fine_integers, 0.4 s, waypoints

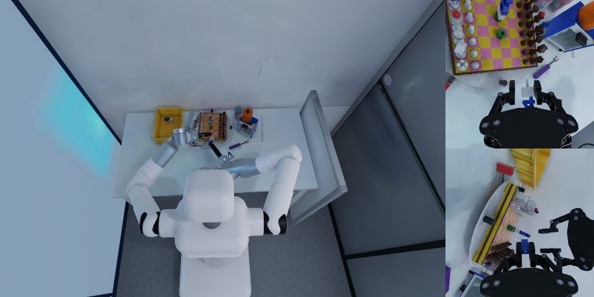R 496 20 140, 83 45 -32, 11 42 90, 10. L 546 48 171, 52 -45 -73, -13 -88 46, 28. Camera -175 -29 1339, 47 -1 -88, 0 -100 1
49588,2034,14009,7587,19316,11445,1044,54599,4848,17140,25371,138,7628,2815

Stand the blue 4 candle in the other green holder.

51682,2250,14539,11384,17856,12070,0,56150,10220,15563,24580,-2653,9939,2752
